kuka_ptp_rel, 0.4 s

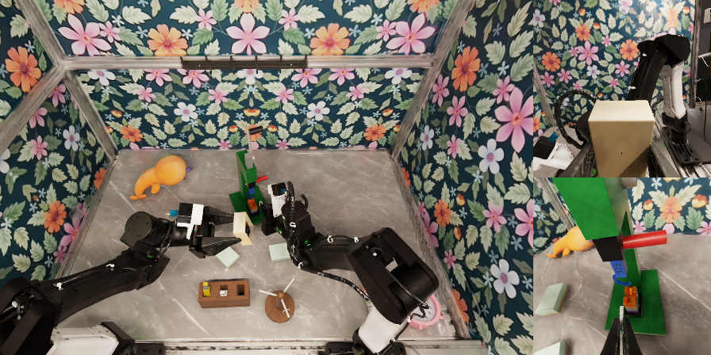R joints 34 96 38 39 0 14, 378 -50 138, 78 53 -33, 47 -85 -23, 2. L joints -33 75 32 64 58 -10, 198 9 320, -3 -98 18, -99 0 -13, 46. Camera -125 -60 885, 64 0 -77, -1 -100 -1

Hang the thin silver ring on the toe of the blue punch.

R: PTP_REL {A1 1.57, A2 13.24, A3 8.78, A4 3.68, A5 5.02, A6 -4.80}
R: GRIP(0.1)
L: GRIP(42.8)
